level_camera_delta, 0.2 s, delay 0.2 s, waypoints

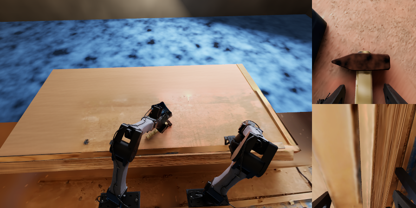R 453 873 320, -3 100 -5, 4 -5 -100, 88. L 49 874 502, 45 82 36, 63 0 -77, 56. Camera 888, -1 78 62, 100 1 0

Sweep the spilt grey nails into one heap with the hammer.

R500500500500500500501 L496512497498499501499
